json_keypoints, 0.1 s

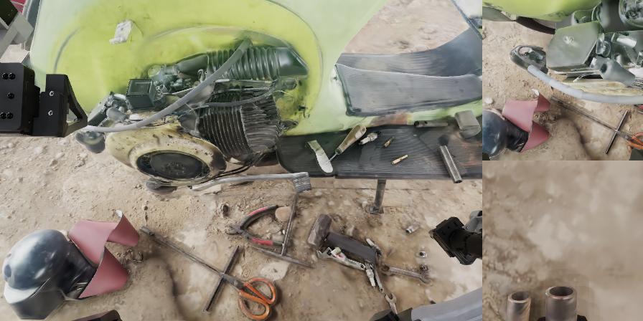R 239 -551 40, 41 -10 -91, -76 -59 -28, 19. L 268 257 506, 45 0 -89, 1 -100 0, 92. Camera 55 0 755, 52 0 -86, 0 -100 0
{"right": {"points": [190.3, -539.4, 149.2, 253.8, -539.6, 45.5, 224.4, -562.4, 34.8]}, "left": {"points": [214.1, 257.1, 613.2, 269.0, 201.3, 506.4, 267.8, 313.3, 506.0]}}

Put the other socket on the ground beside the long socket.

{"right": {"points": [197.0, -552.6, 142.1, 259.2, -561.5, 39.2, 241.4, -576.3, 32.5]}, "left": {"points": [214.0, 257.1, 613.3, 268.9, 201.3, 506.5, 267.8, 313.2, 506.1]}}
